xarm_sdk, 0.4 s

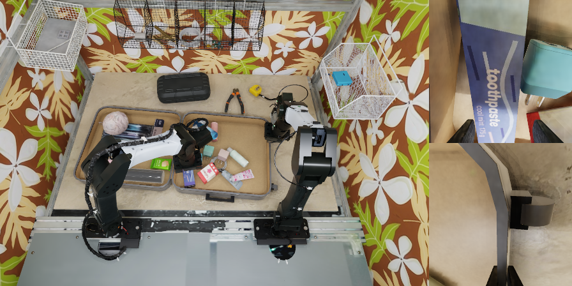R 354 -294 52, 7 15 -99, -8 -98 -15, 9. L 223 40 51, 2 -2 -100, 18 -98 2, 56. Camera -150 -43 958, 47 -2 -88, 0 -100 2
right.set_servo_cartesian([354.1, -294.4, 52.2, -171.2, -3.2, -5.3])
right.set_gripper_position(85)
left.set_servo_cartesian([222.6, 39.6, 51.1, 178.9, -0.7, 10.3])
left.set_gripper_position(520)

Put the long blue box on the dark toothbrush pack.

right.set_gripper_position(43)
left.set_servo_cartesian([219.5, 44.7, 29.2, 179.9, -0.2, 10.2])
left.set_gripper_position(513)
